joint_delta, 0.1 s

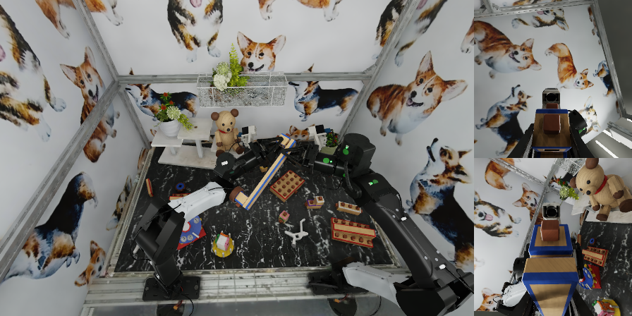R joints 17 65 72 -18 -43 57, 286 -93 418, 48 87 -14, 33 -32 -89, 31. L joints -40 98 70 59 27 -93, 328 -79 428, 29 -85 43, -33 33 88, 31. Camera -130 71 884, 65 -2 -76, -3 -100 0

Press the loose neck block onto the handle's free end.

R500496502507495498469 L484492487486486510469
